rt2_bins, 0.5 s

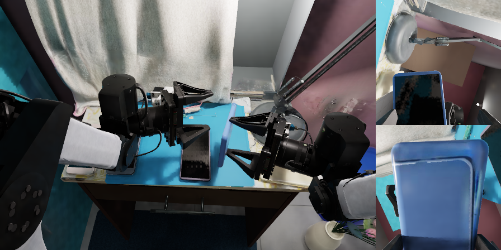R 342 -33 136, 37 93 -10, -40 6 -91, 74. L 400 24 143, 36 -93 -13, 30 -2 95, 85. Camera 46 38 581, 59 4 -81, 6 -100 -1

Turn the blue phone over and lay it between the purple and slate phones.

0 128 128 129 129 128 128 83 128 128 128 128 127 129 26
